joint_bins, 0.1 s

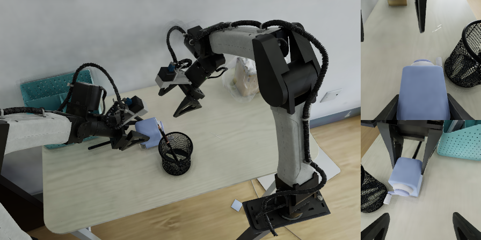R joints 16 121 89 -59 -51 -91, 340 -77 96, -23 75 -63, 96 28 -1, 85. L joints -30 103 50 1 42 39, 286 14 67, 5 -81 -58, -100 -8 3, 56. Camera -122 2 740, 52 -13 -84, -23 -97 0

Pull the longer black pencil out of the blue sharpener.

128 128 128 128 128 128 230 124 129 126 137 119 115 123
